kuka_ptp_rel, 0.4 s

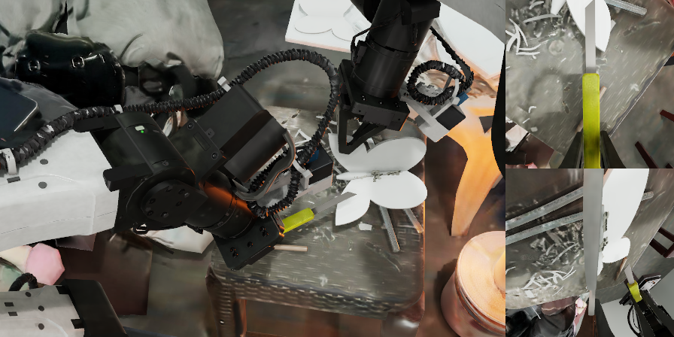R joints 25 120 100 -84 -22 103, 288 -25 93, -36 25 -90, -93 -20 31, 0. L joints -44 63 37 -41 3 9, 167 56 69, 24 -30 -92, -80 -60 -1, 17. Camera -59 -22 582, 51 19 -84, 20 -98 -10

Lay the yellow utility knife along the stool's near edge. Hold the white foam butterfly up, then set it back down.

R: PTP_REL {A1 -0.26, A2 0.14, A3 0.11, A4 -0.07, A5 0.00, A6 -0.28}
L: PTP_REL {A1 0.01, A2 0.12, A3 0.15, A4 -0.06, A5 0.02, A6 0.05}
L: GRIP(0.0)
